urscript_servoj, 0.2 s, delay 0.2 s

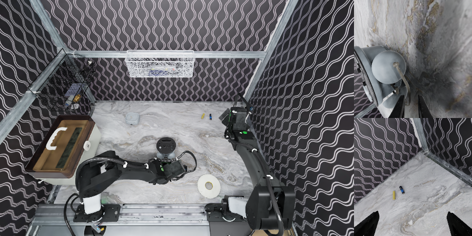R joints 0 72 56 -16 17 36, 390 -359 245, 80 -31 -52, -53 -76 -37, 95. L joints -61 109 58 -20 -37 30, 237 -1 35, 65 1 -76, -76 0 -65, 19. Camera -118 -55 883, 63 -1 -78, -1 -100 1
servoj([-0.0032, 1.2598, 0.9811, -0.2847, 0.3013, 0.6324]) # right
rq_move(0) # right
servoj([-1.0722, 1.9049, 1.0133, -0.3578, -0.6516, 0.5176]) # left
rq_move(202) # left

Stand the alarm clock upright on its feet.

servoj([-1.0506, 1.9258, 1.0021, -0.2924, -0.6365, 0.5510]) # left
rq_move(200) # left
